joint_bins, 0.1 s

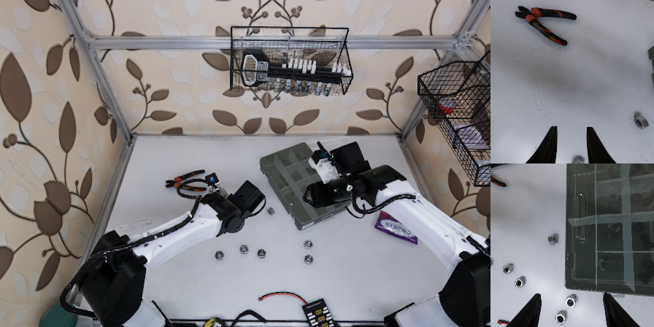R joints 23 88 73 -45 -11 4, 338 -123 171, 38 38 -84, 42 -88 -20, 59. L joints -44 88 64 -46 -34 -65, 310 142 132, 58 20 -79, 44 -89 10, 28. Camera -121 64 881, 63 2 -78, 1 -100 -1

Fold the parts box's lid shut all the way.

done
